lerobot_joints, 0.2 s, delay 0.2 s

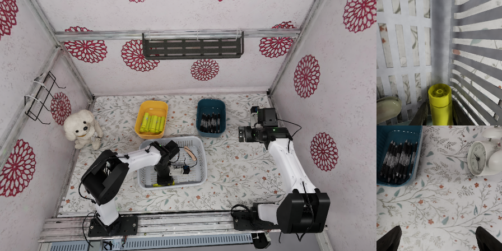R joints 0 75 64 -44 -1 -1, 339 -306 194, 56 0 -83, 1 -100 1, 91. L joints -43 105 62 -50 16 43, 179 77 21, -24 -14 -96, -97 -6 25, 30. Camera -113 1 951, 55 -3 -83, -4 -100 1
{"right_j1.pos": -0.2, "right_j2.pos": 75.5, "right_j3.pos": 64.1, "right_j4.pos": -44.1, "right_j5.pos": -1.4, "right_j6.pos": -1.2, "right_grip.pos": 99, "left_j1.pos": -43.1, "left_j2.pos": 104.8, "left_j3.pos": 62.3, "left_j4.pos": -50.4, "left_j5.pos": 15.9, "left_j6.pos": 43.3, "left_grip.pos": 33}

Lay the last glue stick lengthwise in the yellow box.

{"right_j1.pos": -0.2, "right_j2.pos": 75.5, "right_j3.pos": 64.1, "right_j4.pos": -44.1, "right_j5.pos": -1.4, "right_j6.pos": -1.2, "right_grip.pos": 100, "left_j1.pos": -43.1, "left_j2.pos": 104.8, "left_j3.pos": 62.3, "left_j4.pos": -50.3, "left_j5.pos": 15.3, "left_j6.pos": 43.3, "left_grip.pos": 32}
